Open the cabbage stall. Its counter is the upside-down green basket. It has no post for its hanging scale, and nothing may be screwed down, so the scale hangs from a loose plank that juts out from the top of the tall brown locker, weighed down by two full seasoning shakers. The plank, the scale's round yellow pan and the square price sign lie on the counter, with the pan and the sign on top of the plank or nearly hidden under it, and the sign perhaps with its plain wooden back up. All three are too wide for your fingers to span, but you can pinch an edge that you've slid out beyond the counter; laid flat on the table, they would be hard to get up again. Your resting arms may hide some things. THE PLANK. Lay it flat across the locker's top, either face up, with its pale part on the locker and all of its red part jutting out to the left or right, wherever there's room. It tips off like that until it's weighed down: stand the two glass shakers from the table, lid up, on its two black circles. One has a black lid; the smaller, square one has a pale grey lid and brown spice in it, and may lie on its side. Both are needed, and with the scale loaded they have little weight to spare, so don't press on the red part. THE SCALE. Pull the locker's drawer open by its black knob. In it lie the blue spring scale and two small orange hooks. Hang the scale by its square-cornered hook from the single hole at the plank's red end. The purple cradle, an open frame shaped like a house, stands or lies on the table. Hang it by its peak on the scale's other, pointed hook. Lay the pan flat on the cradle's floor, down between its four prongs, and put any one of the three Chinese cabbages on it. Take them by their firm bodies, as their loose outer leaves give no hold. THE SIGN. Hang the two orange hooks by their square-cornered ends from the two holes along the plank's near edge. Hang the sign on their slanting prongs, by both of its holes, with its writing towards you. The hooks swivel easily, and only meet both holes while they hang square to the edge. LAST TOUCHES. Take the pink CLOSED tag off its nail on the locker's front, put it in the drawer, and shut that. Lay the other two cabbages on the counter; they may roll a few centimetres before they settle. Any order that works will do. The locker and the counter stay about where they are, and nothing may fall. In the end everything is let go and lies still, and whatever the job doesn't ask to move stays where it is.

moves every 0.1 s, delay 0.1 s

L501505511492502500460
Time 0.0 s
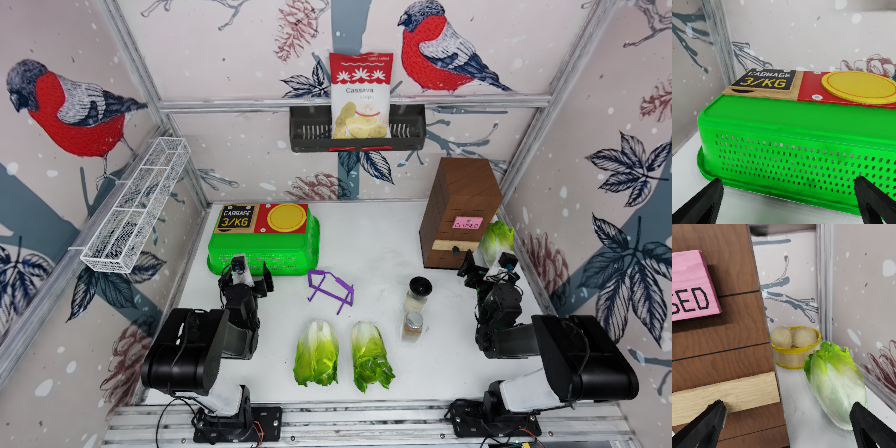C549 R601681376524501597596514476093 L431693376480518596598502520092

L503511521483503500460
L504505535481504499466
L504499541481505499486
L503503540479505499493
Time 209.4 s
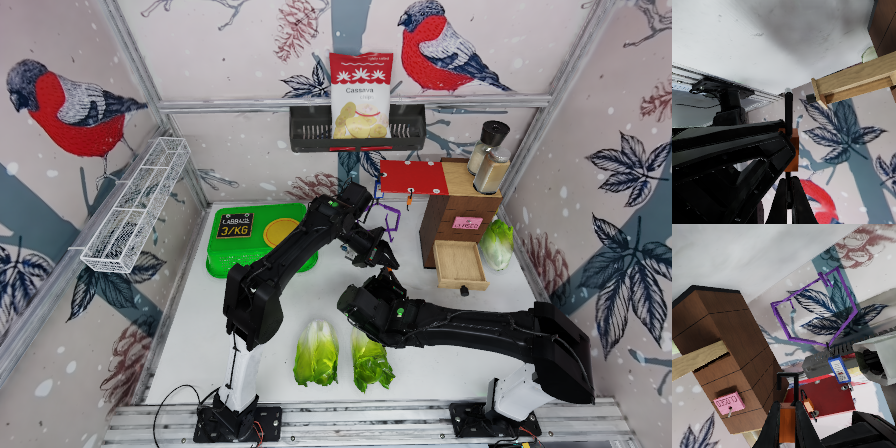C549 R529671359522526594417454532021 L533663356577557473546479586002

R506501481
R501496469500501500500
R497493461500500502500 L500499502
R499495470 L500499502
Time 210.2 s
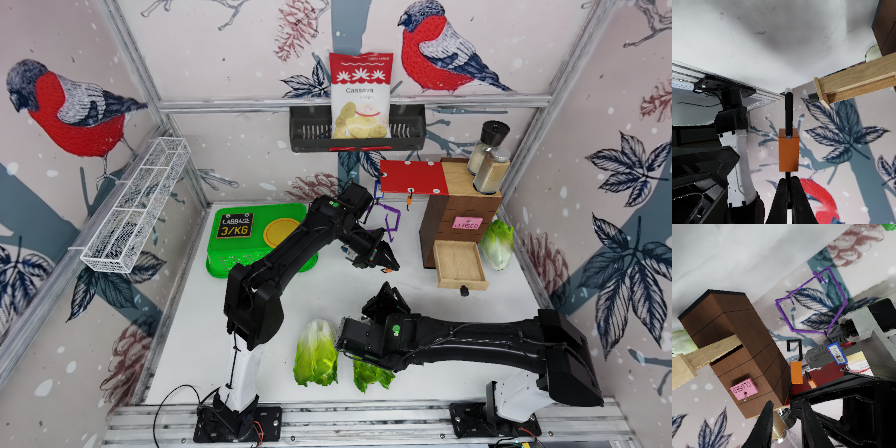C549 R531669343516527595421445528021 L533663355577557472547478585002

R540510483500500520500 L503501510519503502498
R539514488498502519500 L503499511522503503498
R539518490497502518500 L503499512523503503498
R539519491496503517500 L502496512524503503498
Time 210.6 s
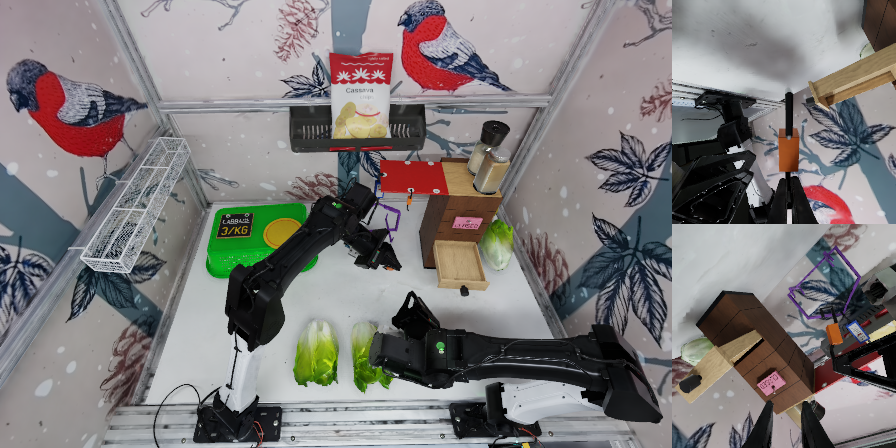C549 R545669339512527596433431528021 L535664356575562477551468580002

R540519492495504518500 L503493513526504502498
R541519494494506519500 L503490514528504502498
R533519495494505515500 L502487513526503501498
R534519495493506515500 L502484514528504501498
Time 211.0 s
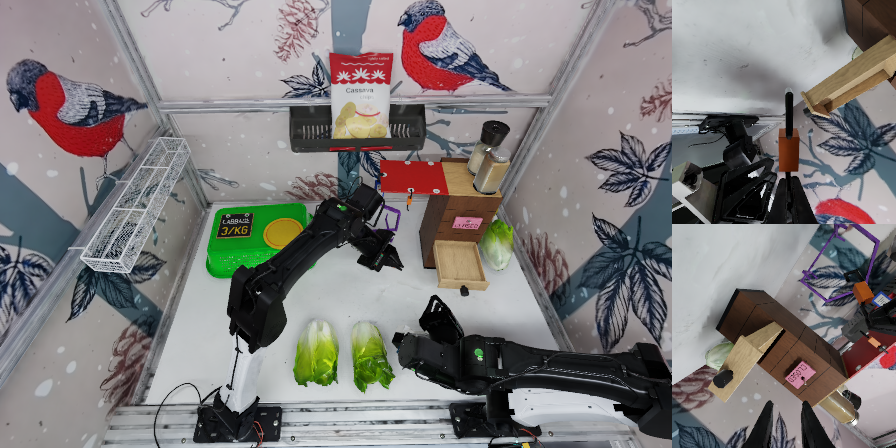C549 R559671337513529595450420531021 L537666358572568484557456570002

R535520495493508516500 L502481514531504501498
R539520494493510519500 L503478514534504502498
R539519493494511521500 L503475514536505501498
R537519492494511521500 L503475515537505502498
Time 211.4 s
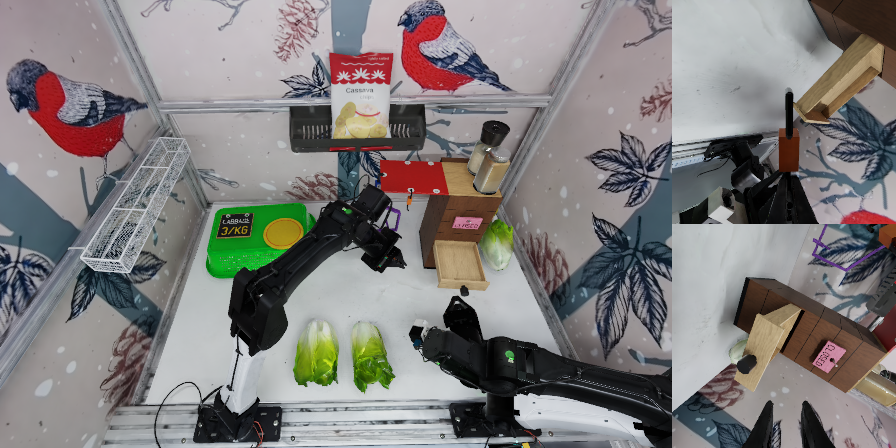C549 R573671337518533593474411537021 L540664360569572498562442552002

R535519491495511521500 L501478517537504502498
R531520490496511521500 L501481518536503503498
R529520489497511522500 L501481518536502504498
R526518489498511523500 L502478519537502503498
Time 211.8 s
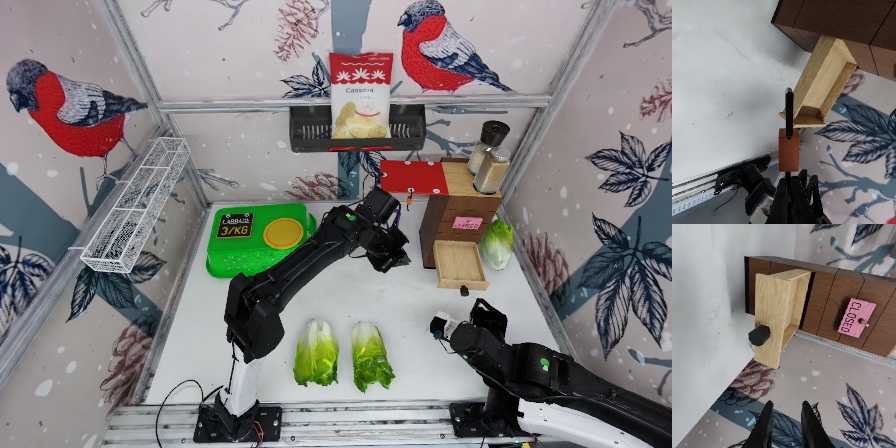C549 R586672334524536590500407537021 L542663361567573513568433530002

R524517490499512523500 L502475519537502503498
R519515492501512523500 L501473520538501503498
R516515494502512522500 L501471521538500503498
R513512496503512523500 L501471521538499503498
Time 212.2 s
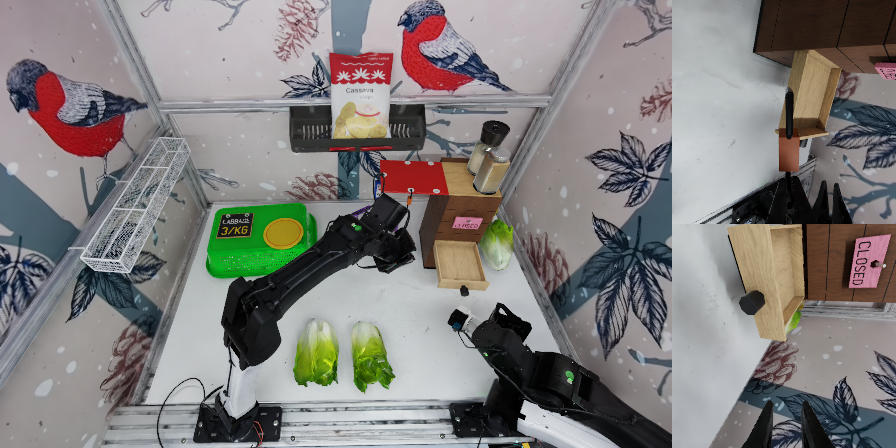C549 R594673332531537588522408531021 L544663363564572526572431510003

R512510498504513523500 L501469521538499503498
R509507502506512524500 L501468521538498503498
R505505505509512525500 L501466522538497503498
R502502508511511525500 L501464521538496503498
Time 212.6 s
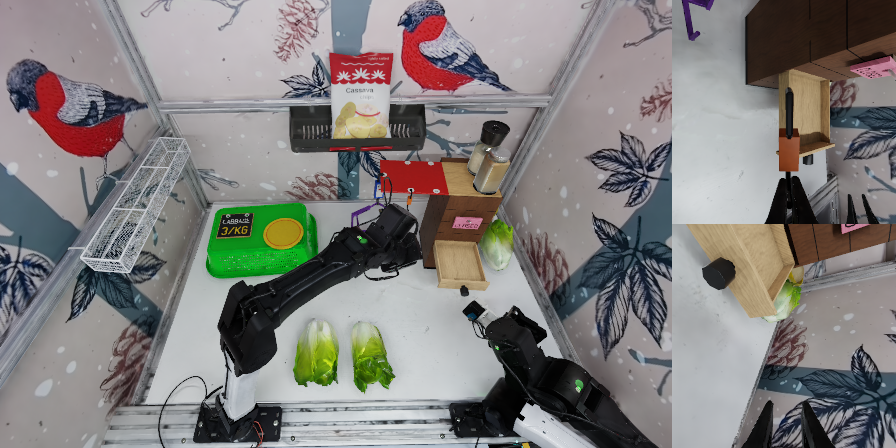C549 R602673331541538583543412519021 L547662365562566543576436489003

R499500511513509525500 L500462521538495503498
R498498514514509526500 L499461520538494503498
R498496517516509527500 L498460520538492503498
R495493522518506527500 L497459520537491503498
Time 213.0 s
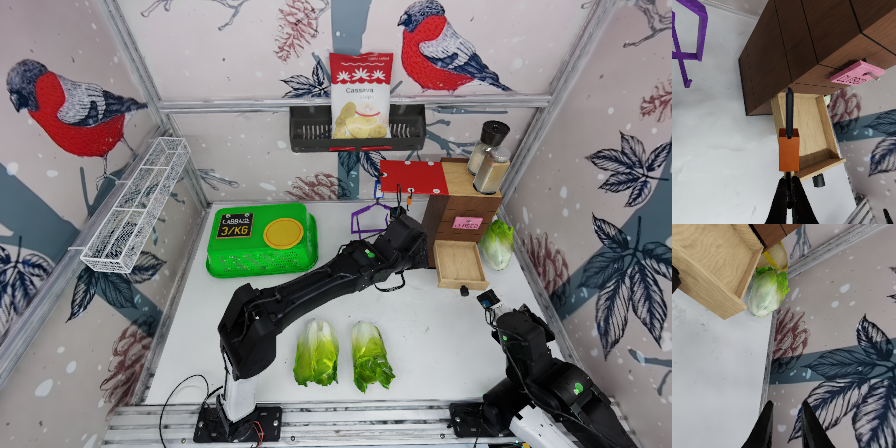C549 R605671332547536581561420500021 L550661367558556559580448471003

R492492526519504527500 L496458519537489503498
R488491532520501526500 L495458519536487504498
R485488536521499526500 L495461519535486504498
R482486540522496527500 L495465519533484505498
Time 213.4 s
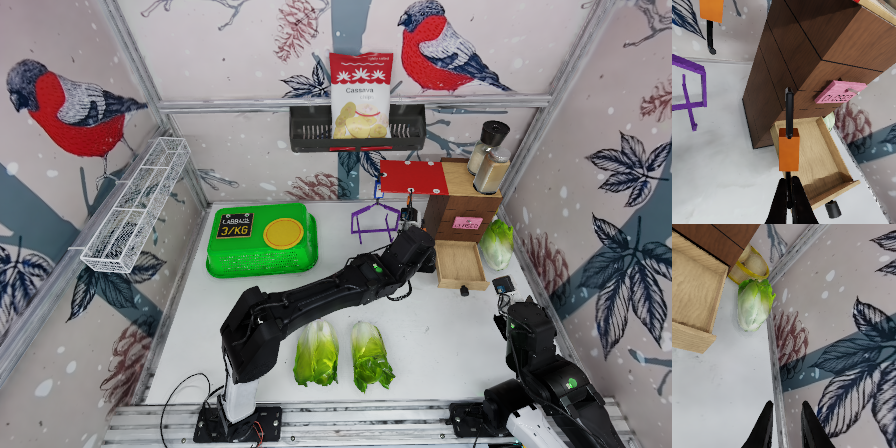C549 R607668338548533581574436482021 L553656369552540575584463461003

R480484543524494527500 L495473520531482507498
R476483544525491527500 L496481520528479509498
R473482545525489526500 L495485518526478510498
R472482544524487525500 L495482516524476510498
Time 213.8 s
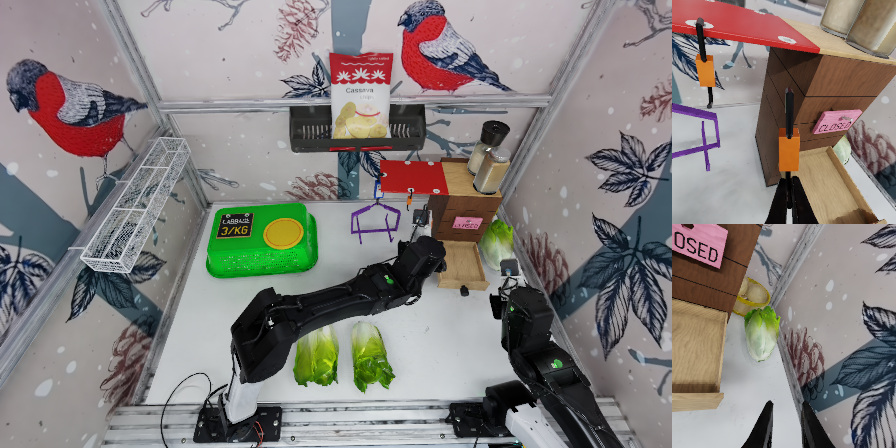C549 R603664351540527588587459472021 L556656373538524589592485465003

R473483542523486524500 L494473515524475508498
R473488539520486521500 L495469515522474506498
R473491537518486519500 L495471515519474506498
R477492526514488515500 L491477511513479503498
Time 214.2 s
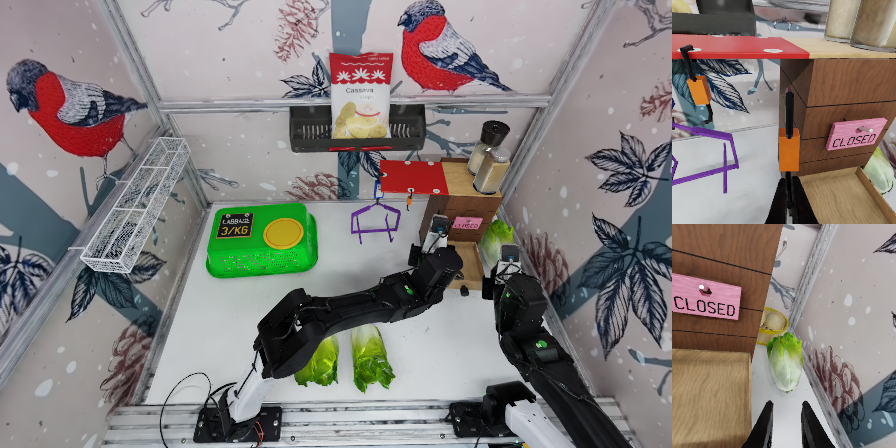C549 R599663360532521592593476474021 L560653377523510597597499477003

R484492515511490511500 L489483515509483501498
R488491506509492508500 L488485517506486500498
R490492503508494506500 L492484520505488498498
R490495502506494504500 L492488515504491498498
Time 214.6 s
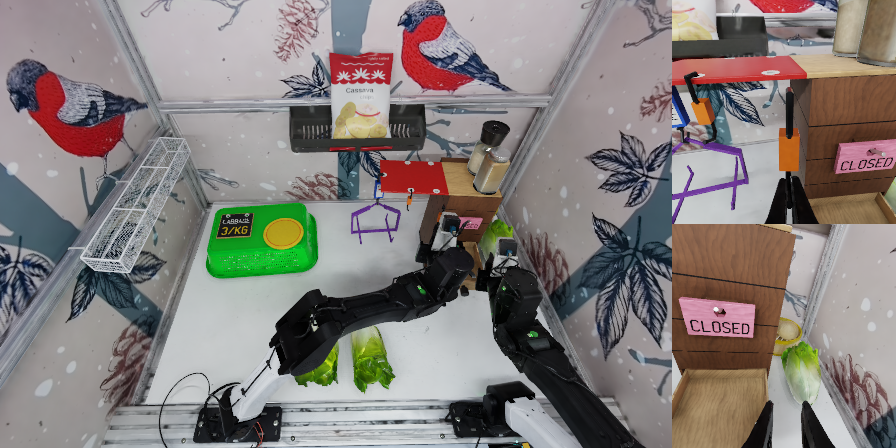C549 R598663364528519594595482476021 L562651380514505599599502486003

R490498502505494504500 L489493516503492499498
R492498502503495503500 L487495516502493499498
R494498501502496502500 L489493516502493499498
R497498501 L490492515502494498498
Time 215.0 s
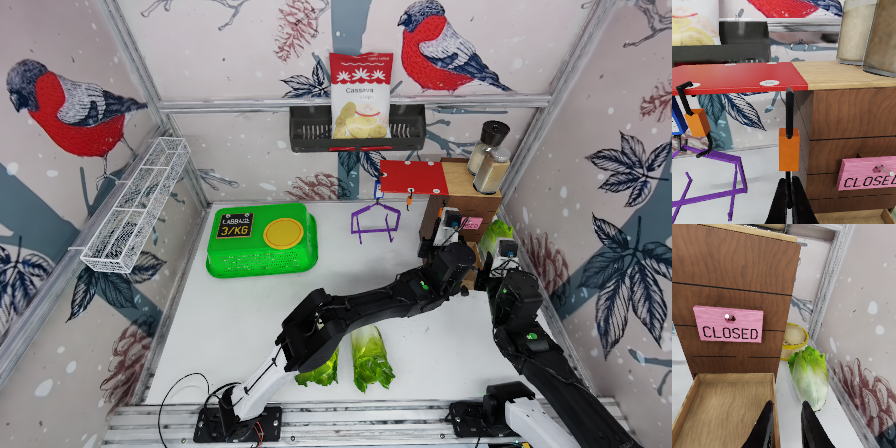C549 R595662364523516596597486479021 L561651383512504599599502488003

L491492514502495498498
L492494514501495499498
R501502500 L492496512501496499498
R502502499 L492497510501496499498
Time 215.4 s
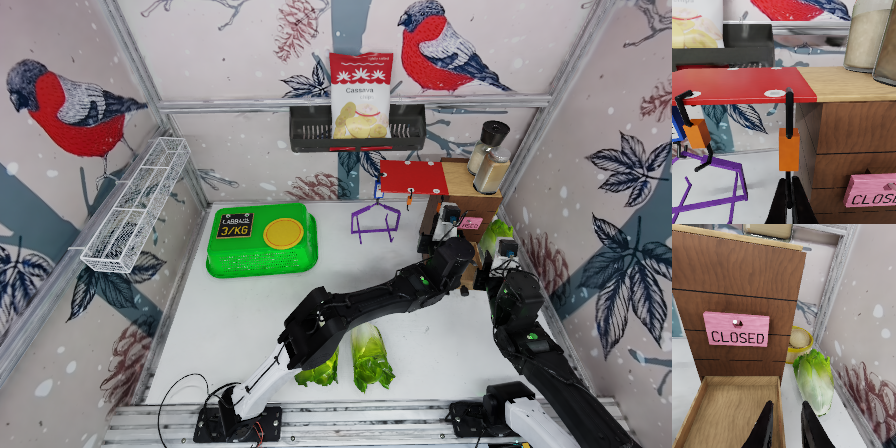C549 R595662365521515597597487481021 L561650386510503599599501490003

R501502499 L492497507501496499498
R501502500 L492497506501496499498
R501502500 L492497505501496499498
L492496505501496499498
L493496505501496499498
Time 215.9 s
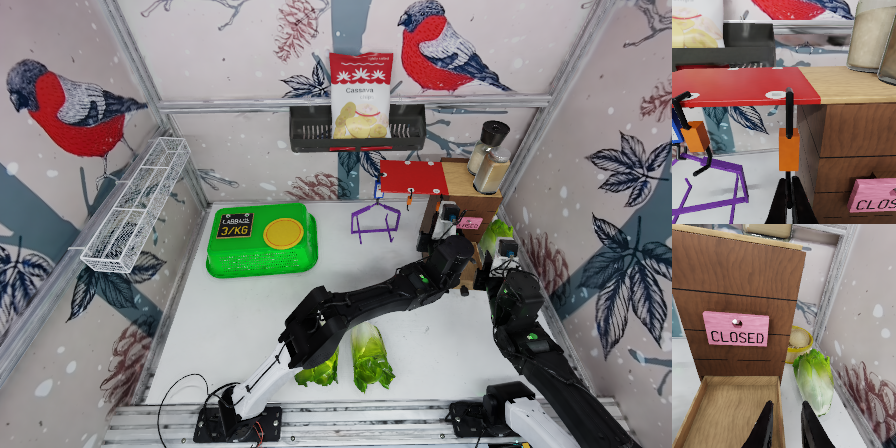C549 R595662365521515597597487481021 L561650387510503599600501490003

L494496504501497499498
L496497502
L497499500
L499498499
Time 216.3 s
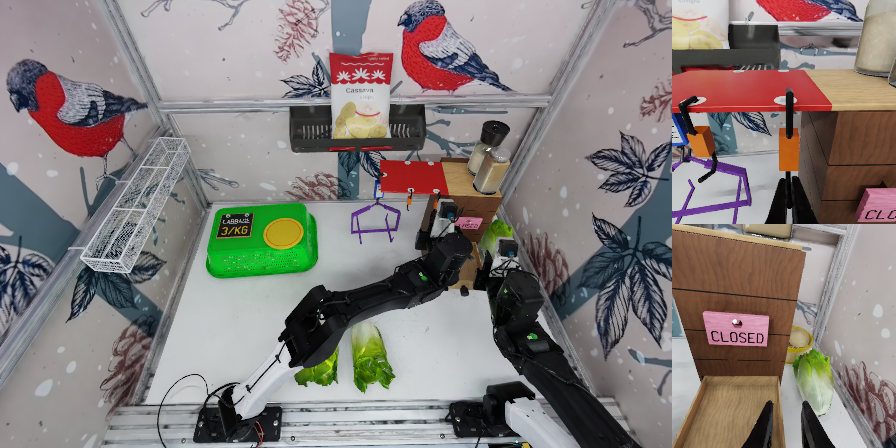C549 R595662365521515597597487481021 L559649388508503600600501492003

hold
hold
hold
hold
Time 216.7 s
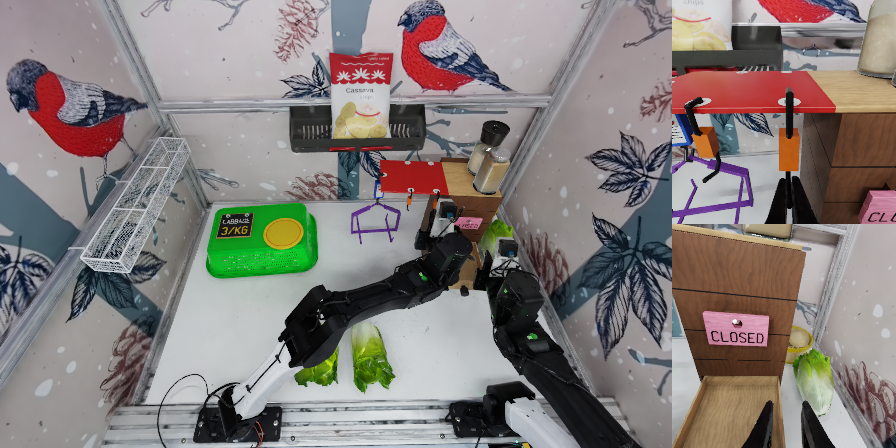C549 R595662365521515597597487481021 L559649388507502600600501493003

L502501503
L502502506
L502502508
L501503509
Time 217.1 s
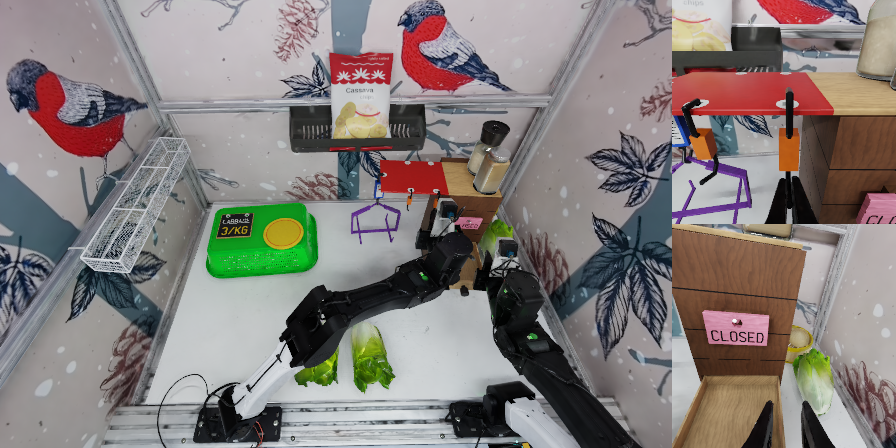C549 R595662365521516596597487481021 L560649389507502600600500494003

L500502510
L500501510
L501502509
L501503509
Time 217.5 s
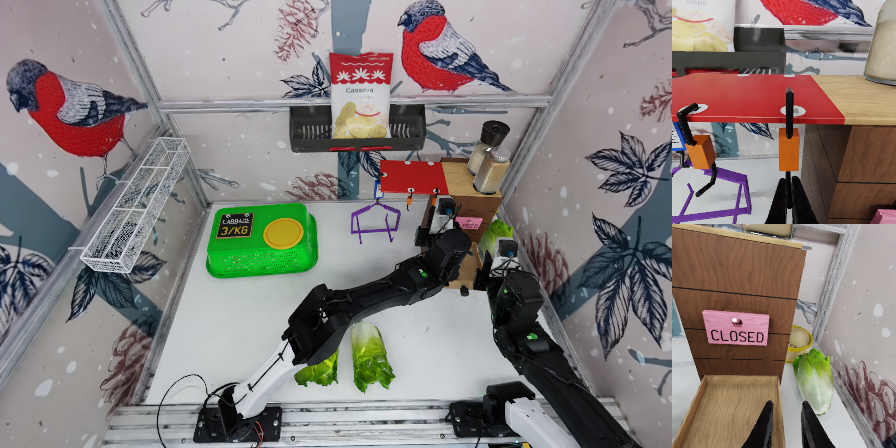C549 R595662365521516596597487481021 L559648392505501600600498495003

L502504506499502502498
L502504505499502502498
L502504503499502502498
L503504502499503502498
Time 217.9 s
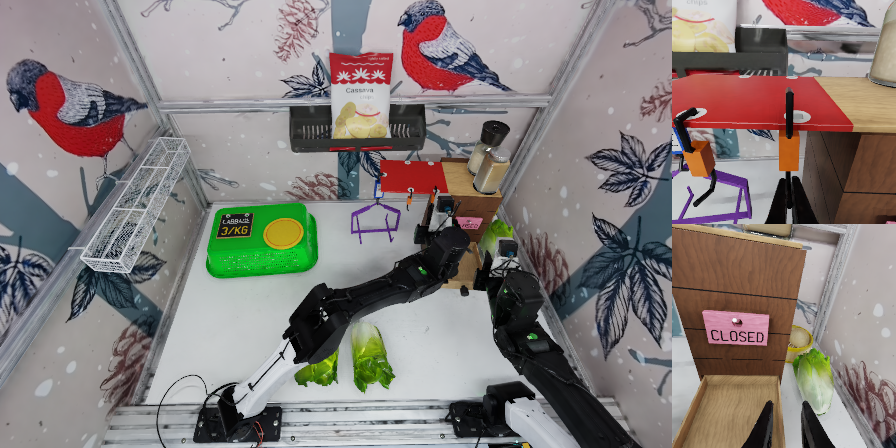C549 R595662365521516596597487481021 L559649393504501600600499496003

L503503502499503502498
L503504502499502502498
L502504502
L501503501
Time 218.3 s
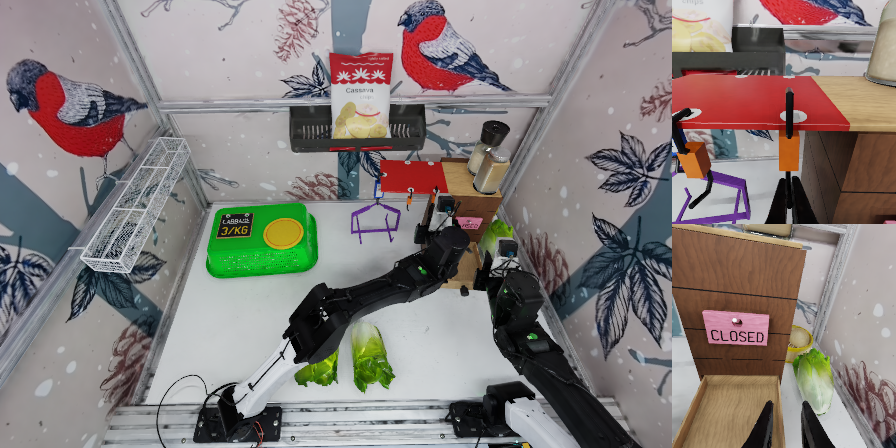C549 R595662365521516596597487481021 L559649393506501600600499494003

L501502500
hold
hold
hold
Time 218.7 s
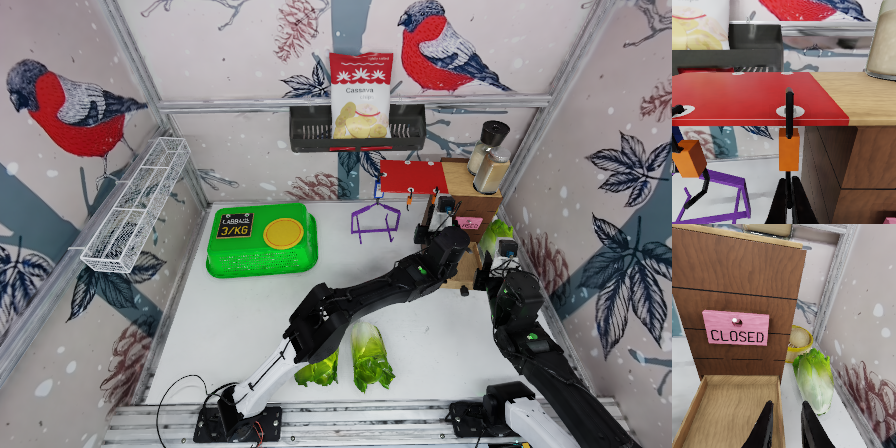C549 R595662365521516596597487481021 L560650393507502600600501493003

hold
L501499499
L502499498
L502500498
L501501497
L501501498
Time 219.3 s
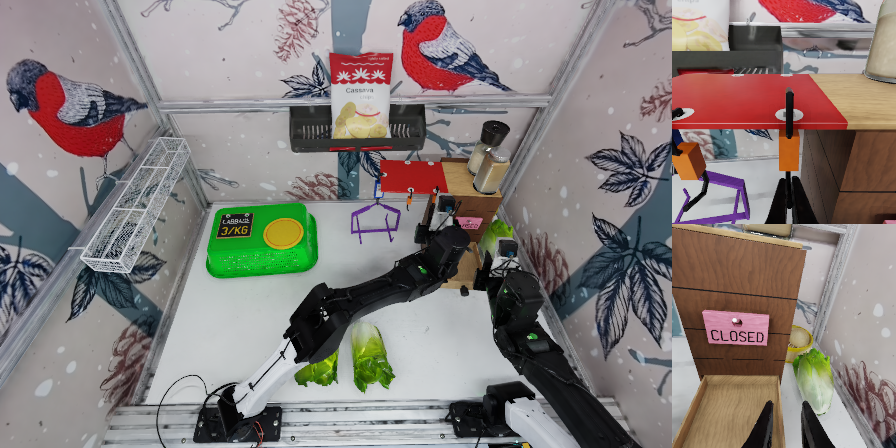C549 R595662365521516596597487481021 L560649393507502600600500493003

L501501498
L501503498
L501504497
L501506498
L500508499
L500509499
L501508499
L501508498
L501508498
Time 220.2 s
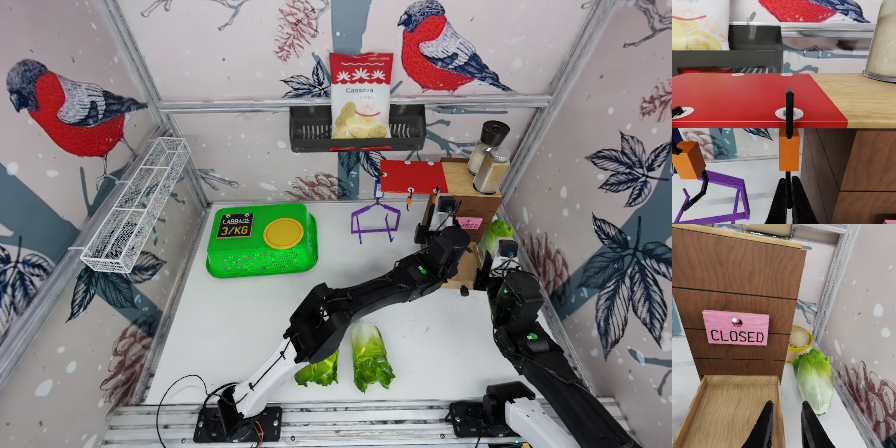C549 R595662365521516596597487481021 L560650393507501600600500493003

L500508499
L500508499
L500507499
L500503499
hold
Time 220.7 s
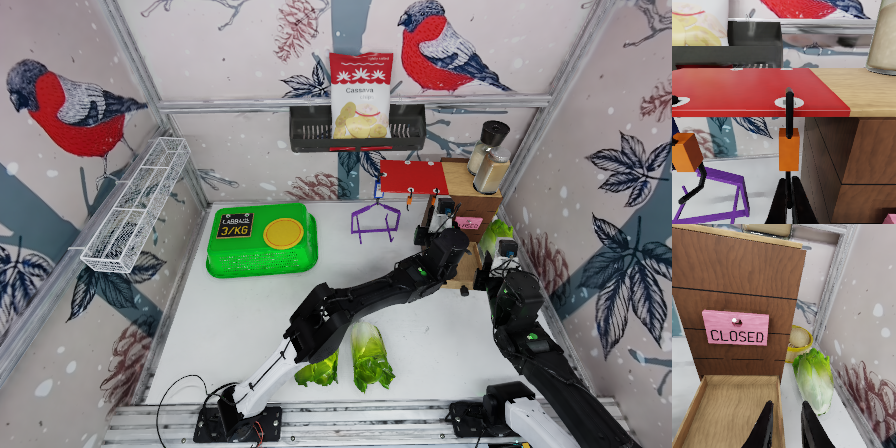C549 R595662365521516596597487481021 L560651393507501600600500493003

hold
hold
hold
R500500500500500500540 L500500500500500501520
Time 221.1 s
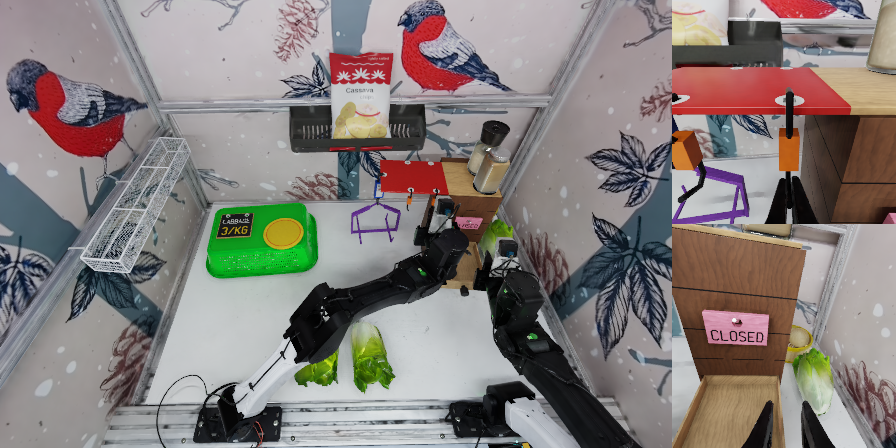C549 R595662365521516596597487481021 L560651393507501600600500493003

R500500500500500500540 L500500500500500501520
R500500500500500500540 L500500500500500500514
R500500500500500500525
R500500500500500500515
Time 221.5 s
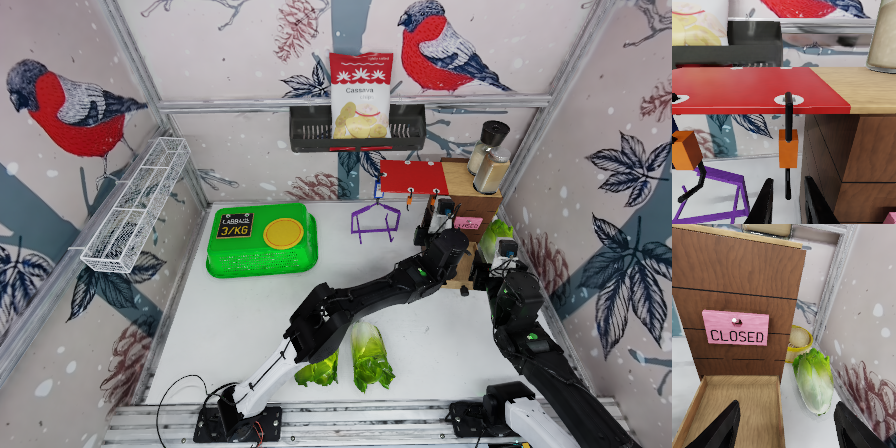C549 R595662365521516596597487481082 L560651393507501600600500493021

hold
hold
hold
hold
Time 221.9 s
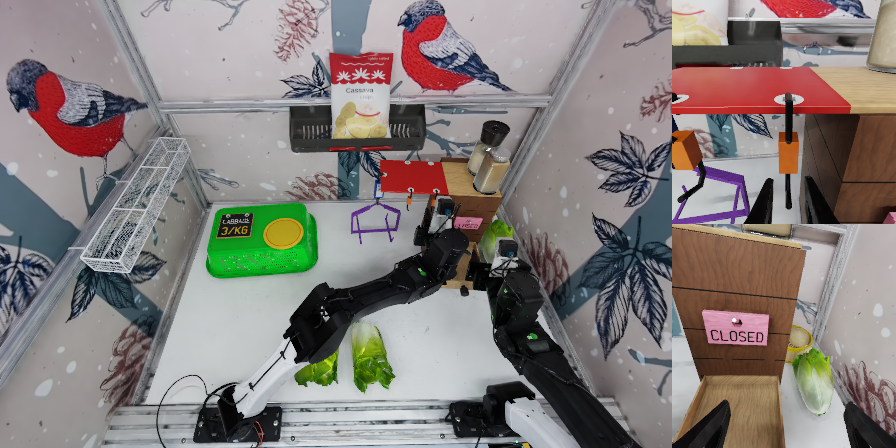C549 R595662365521516596597487481084 L560651393507501600600500493021

L498498495
L497497490500499498500
L497496477
L496485464502501495500
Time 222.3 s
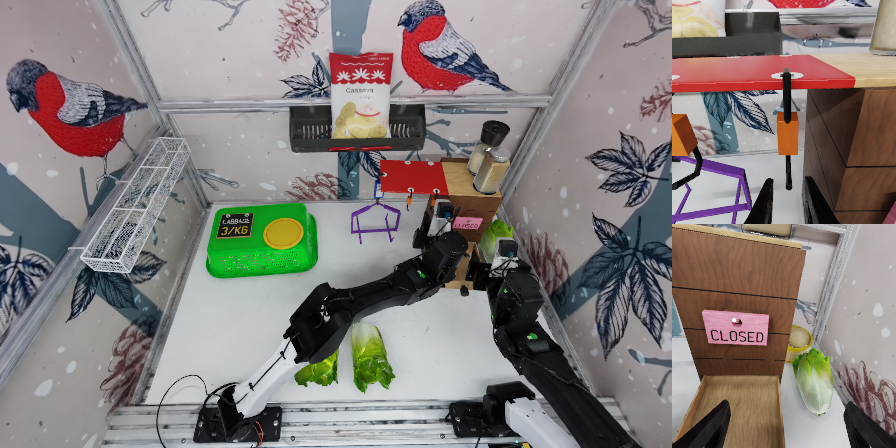C549 R595662365521516596597487481084 L560657392506504600600504494021

R498497500502500501500 L486481464501504496500
R497494501503499502500 L475473470500506495500
R491491506505497503500 L463469489499505495500
R485488511508495505500 L458472505498504496500
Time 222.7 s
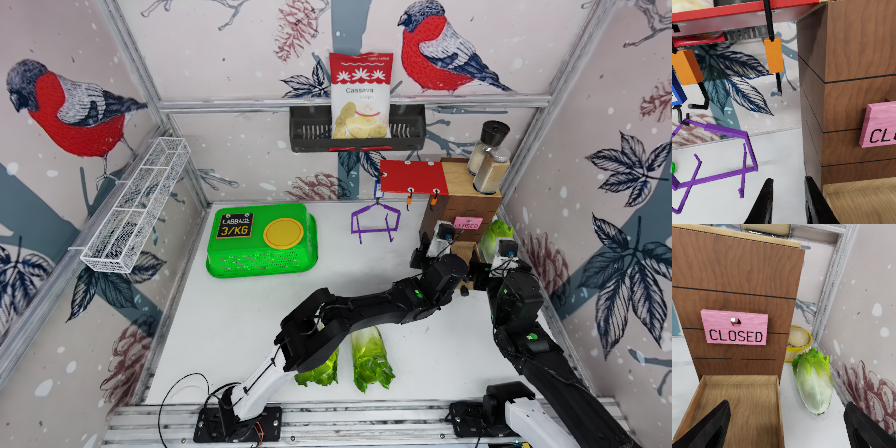C549 R595662365521515596597487480084 L556662381511509599599511488021

R480484515510493507500 L457482514496503498500
R485486512508494507500 L470488512497503498500
R482486514508493507500 L472494510496503500500
R477486517508491508500 L471495509494503500500
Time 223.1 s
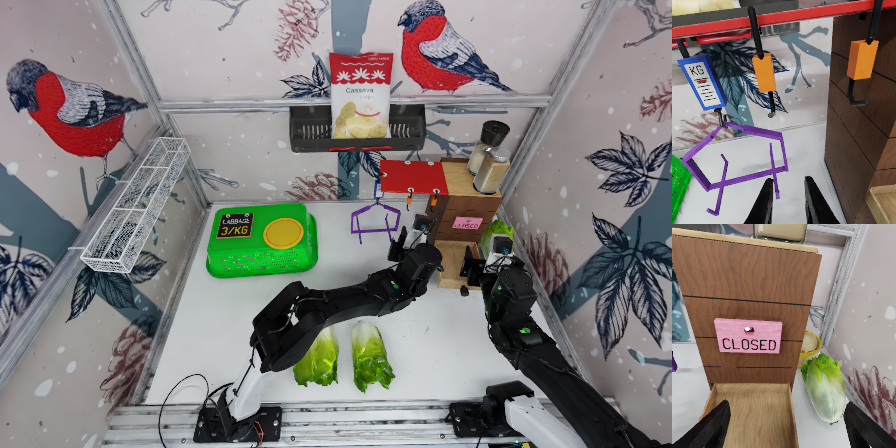C549 R592662368518514597598491483084 L543662386510514599598512488021

R470485522509489509500 L464496510493503501500
R474484518509490508500 L469489509495502499500
R482480512509493507500 L466488511495501499500
R490473505510495506500 L467492510494501499500
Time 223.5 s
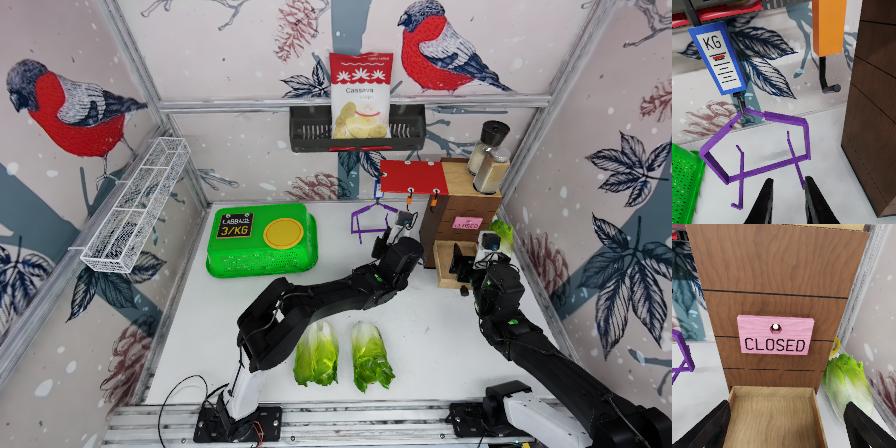C549 R585665373511514598599496490084 L532666390511523597598516485021

R492473503509496505500 L463497510492501500500
R493477503507496504500 L469494508494500499500
R493478503507497503500 L468493508493500499500
R494481502506497503500 L468494508492500499500
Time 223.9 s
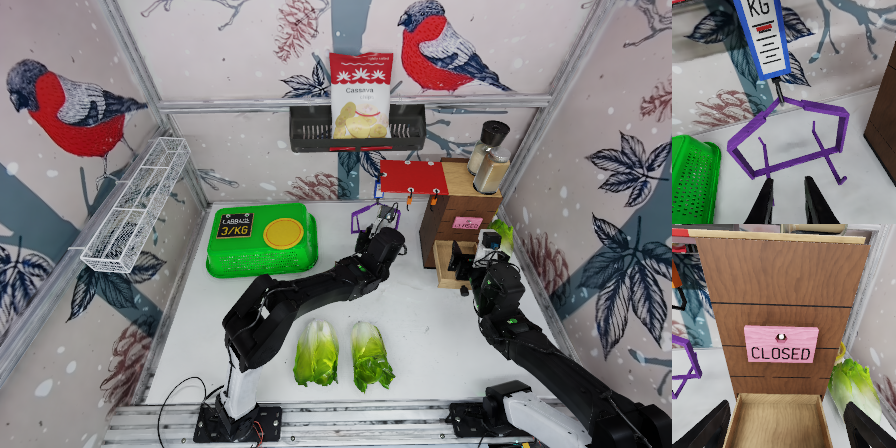C549 R584661374508509599600499492084 L521669395508532595597518485021

R496487501504498502500 L463497510491499499500
R498494500 L468494508493499498500
L467496508493498498500
L467497507492498498500
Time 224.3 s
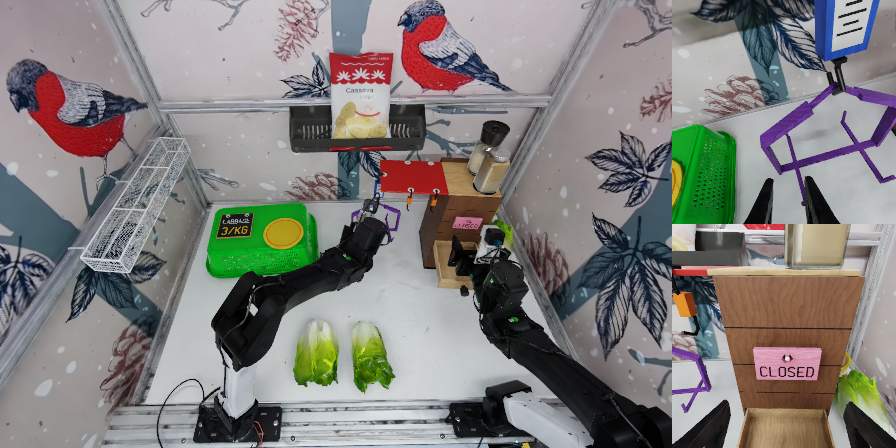C549 R584658374507506600600500493084 L511672399505539592597519487021

L463497510490498498500
L469493507493498497500
L469490508493497496500
L470487509493497495500
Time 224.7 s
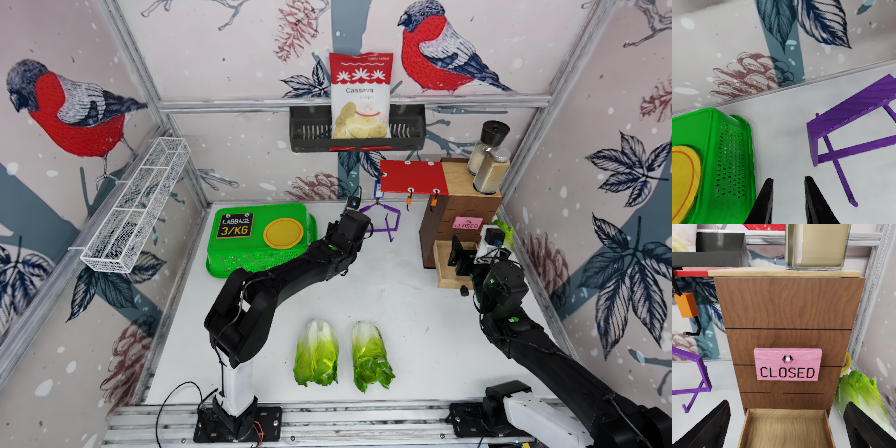C549 R584658374507506600600500493084 L499678403500550587597520489021

L466486512492496495500
L473481511495497494500
L471484511495496494500
L472491511493496494500
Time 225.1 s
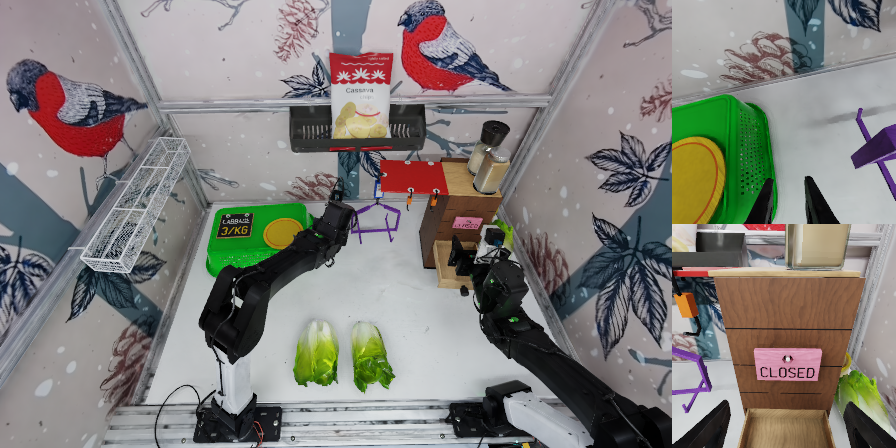C549 R584658374507506600600500493084 L488679406496559581598517492021

L467494513491495494500
L474492512494496495500
L473501512492495495500
L473509510489495495500
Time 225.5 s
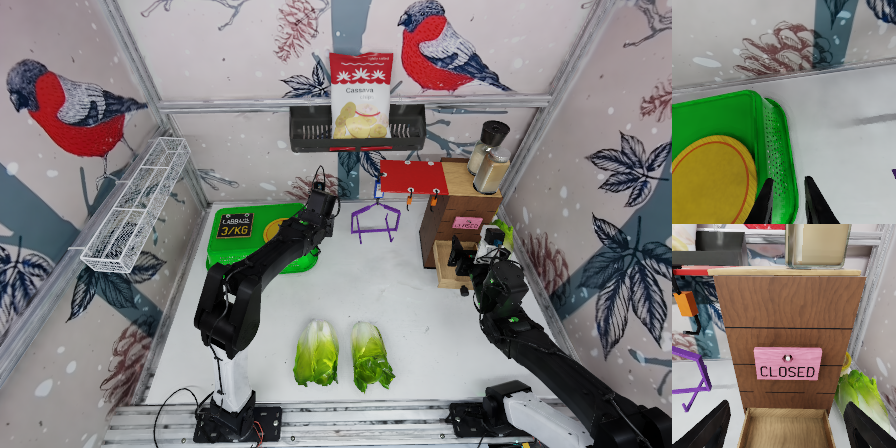C549 R584659374507507600600500493084 L478679411494565576599513497021

L468511513487494495500
L474506510490495495500
L472503510490494495500
L472502510490494494500
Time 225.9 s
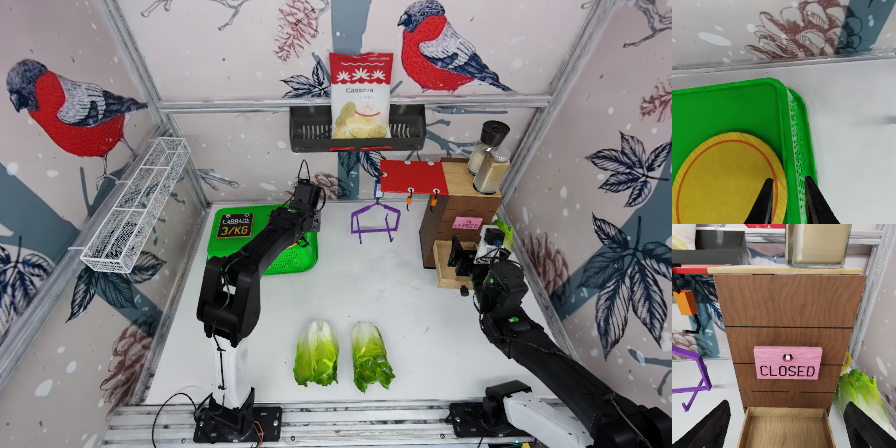C549 R584659374507507600600500493084 L468683414491572568599510502021

L467501514489493493500
L473501509491495494500
L472501510492494494500
L476500511493495494500
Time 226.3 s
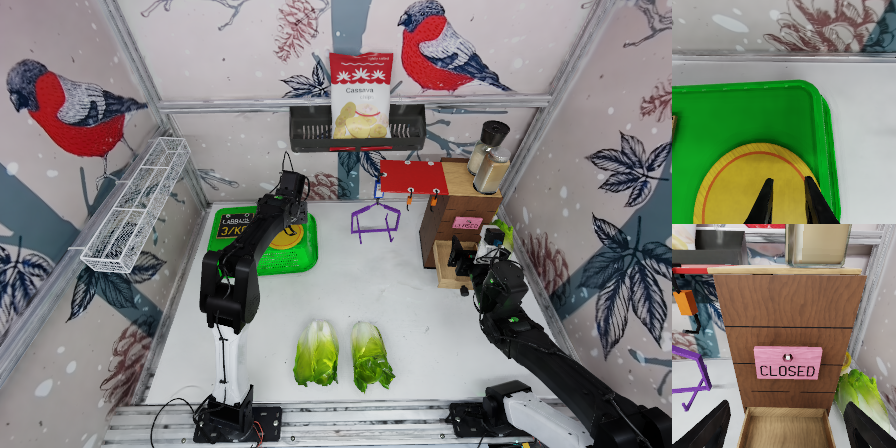C549 R584659374507507600600500493084 L457684420490579561599505509021

L477498516495494494500
L480501517497495495500
L484504514498496496500
L490504513500497497500
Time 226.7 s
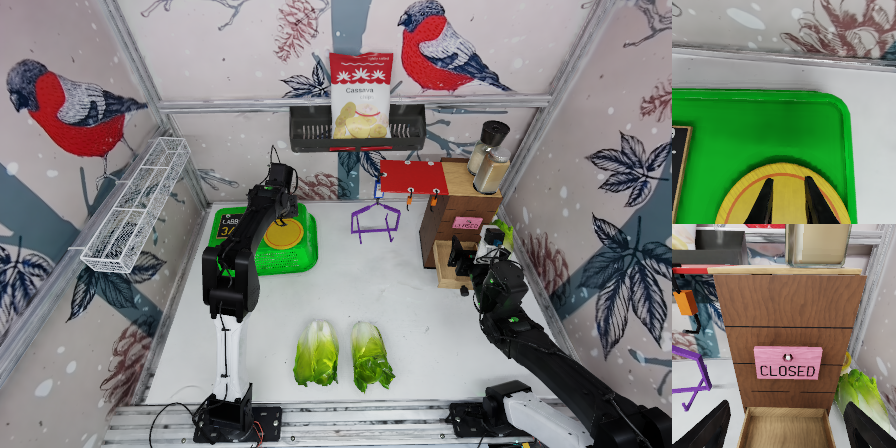C549 R584659374507507600600500493084 L451685425490581558599502514021

L496501510501498498500
L498500509
L498498508
L498499509502499498500
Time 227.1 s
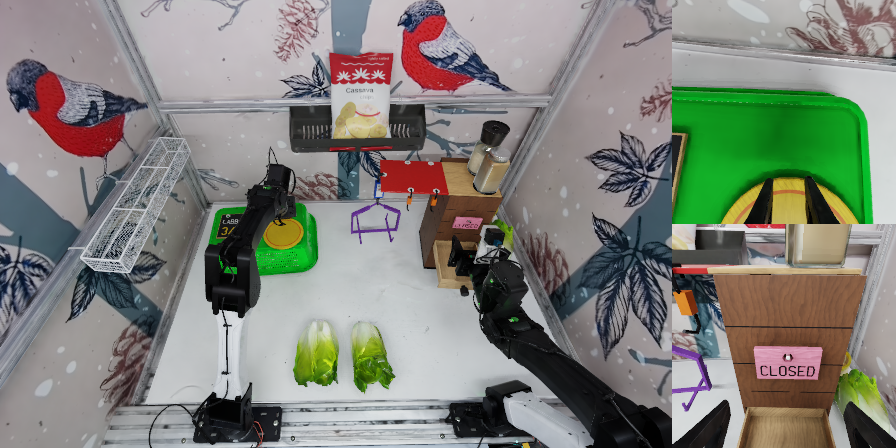C549 R584659374507507600600500493084 L450689427490582556599502514021

L498499510502499498500
L498500510503499498500
L498500510503499498500
L498497508503499499500
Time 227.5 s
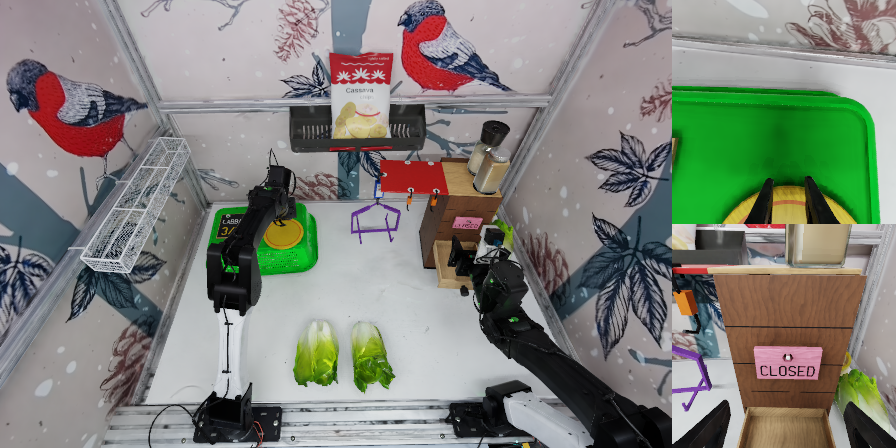C549 R584659374507507600600500493084 L450691428490582556599502514021

L498497507502499499500
L498497506
L498495505502499499500
L498492505503499499500
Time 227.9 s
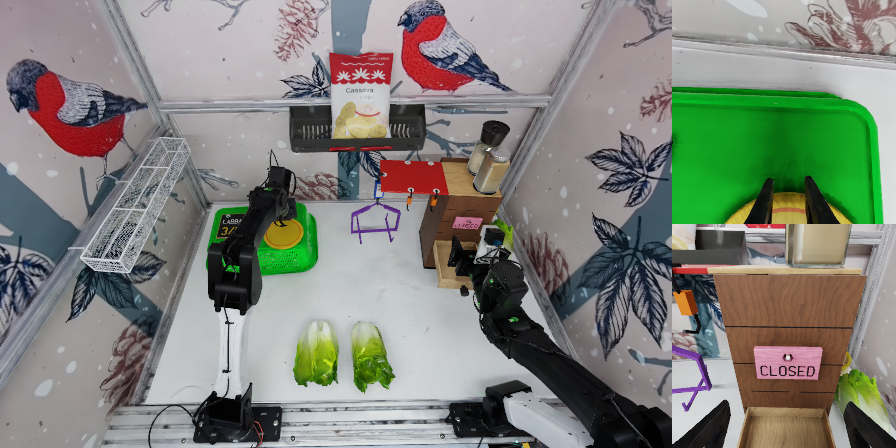C549 R583659374507507600600500493084 L450692429490582556599502514021

L498491505503499499500
L498491505503499499500
L498492504503499499500
L499496503
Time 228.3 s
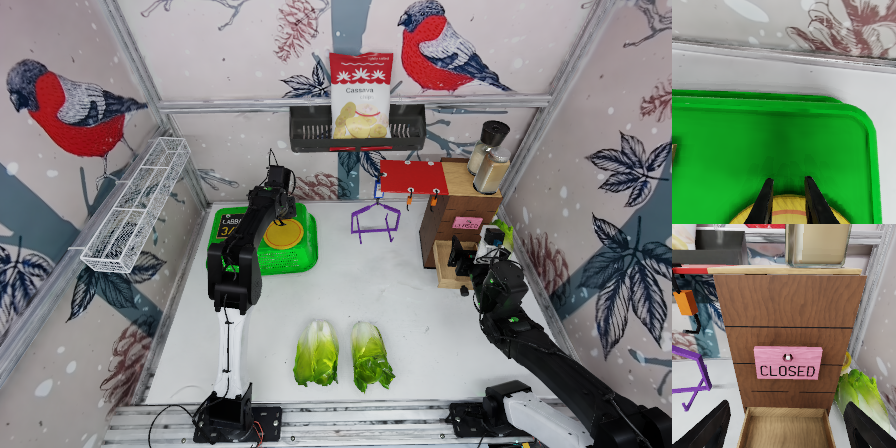C549 R583659374507507600600500493084 L450690430490581558599501515021

hold
hold
hold
hold
R501498513502500500500 L501504501501500499528
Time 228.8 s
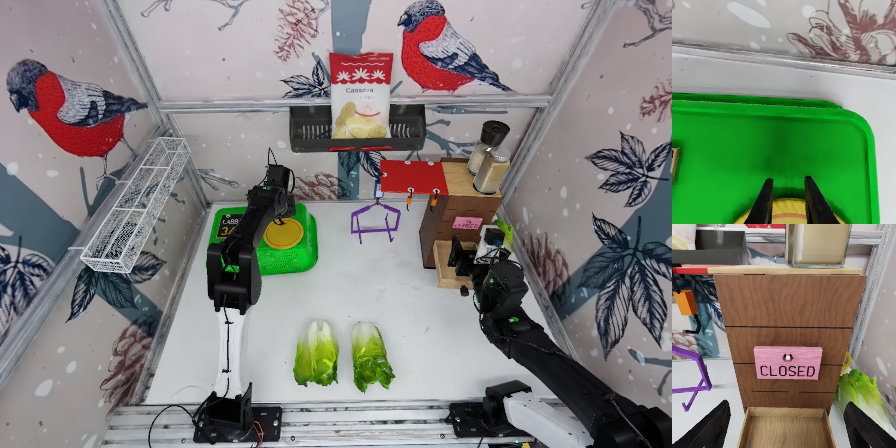C549 R583659374507507600600500493084 L449690430490581558599501515021

R503496527504500500500 L501508502502500499528
R505498535503500500500 L501515500500500500515
R506501535502500500500 L499520495498500500500
R505499526502500500500 L499513496
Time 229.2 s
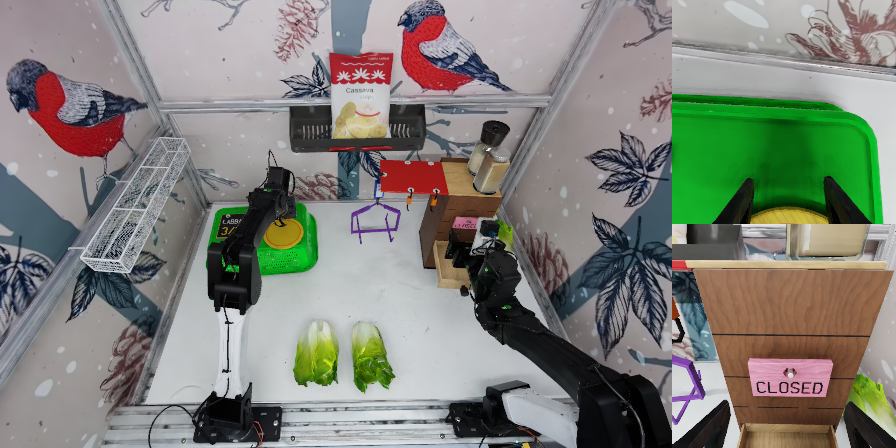C549 R584662383507510599600500493084 L450693431491580559599500515049

R504495522503500500500 L500509496
R503495514 L502502493
R503498507 L505502488501500500500
R502499503 L506502481
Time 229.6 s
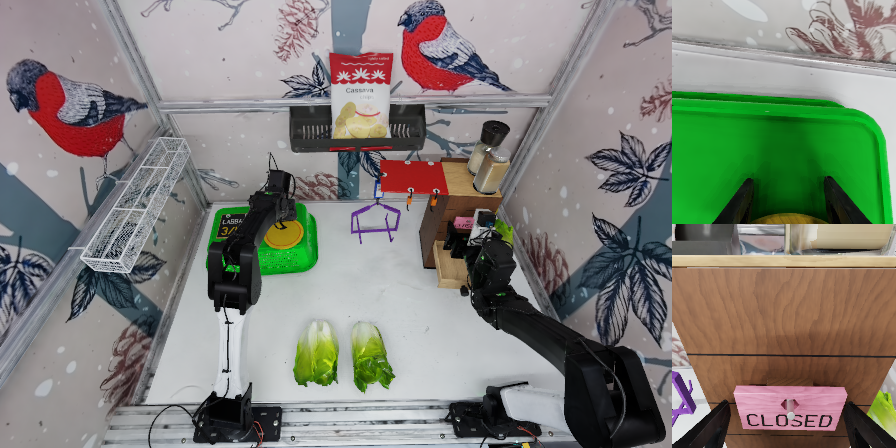C549 R584660388507508599600500493084 L450695430491579561599499515049

R503499502 L506503475
R503500502 L504504470496500501500
R503500502 L506505468495500501500
R502501502 L505504470494500501500
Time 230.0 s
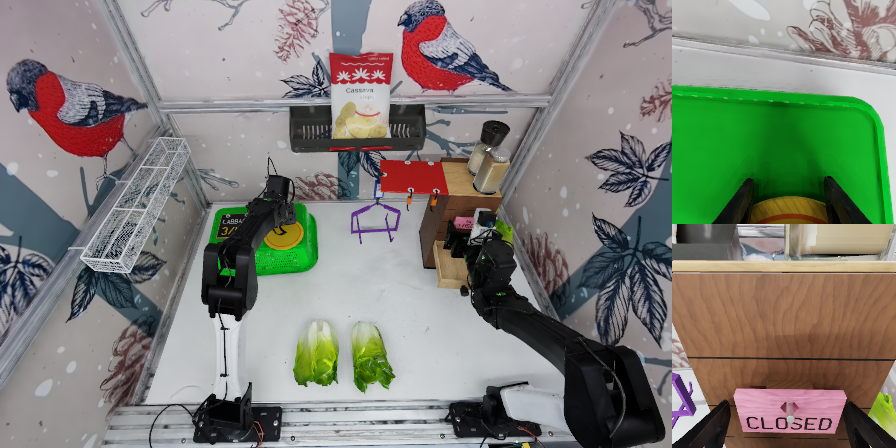C549 R585660389507507600600500493084 L450694425491578562599498516049

R501502501 L505503473494500502500
L503501477493500502500
L502500478493500502500
L502494480493501502500
